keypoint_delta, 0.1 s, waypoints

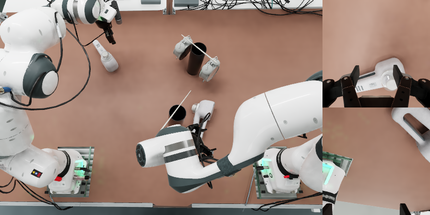R 189 808 126, 74 63 23, -34 6 94, 84. L -283 877 694, 10 100 -1, 28 -3 -96, 65. Camera 1041, -2 95 32, 100 2 0

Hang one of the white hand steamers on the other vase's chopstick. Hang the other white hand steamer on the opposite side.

R483521467504498542474501518 L481494495492499488533498504
